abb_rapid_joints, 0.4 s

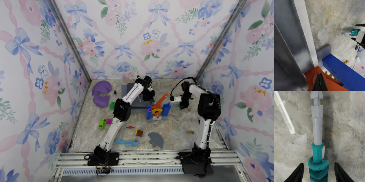R joints -2 127 96 -62 0 -79, 403 -318 23, -7 2 -100, 97 -23 -7, 55. L joints -32 152 149 -75 35 -30, 414 -63 92, -15 -58 -80, -5 -81 59, 0. Camera -116 85 900, 62 -1 -78, -1 -100 0
T_ROB_R: MoveAbsJ [-2.2,126.9,95.6,-62.1,-0.1,-78.9], vmax, fine, tool0;
T_ROB_R: g_MoveTo 54.8;
T_ROB_L: MoveAbsJ [-32.1,151.7,148.7,-74.5,34.9,-29.9], vmax, fine, tool0;
T_ROB_L: g_MoveTo 0.0;

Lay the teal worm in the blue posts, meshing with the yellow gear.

T_ROB_R: MoveAbsJ [-2.2,126.6,95.3,-61.8,0.0,-78.8], vmax, fine, tool0;
T_ROB_R: g_MoveTo 18.0;
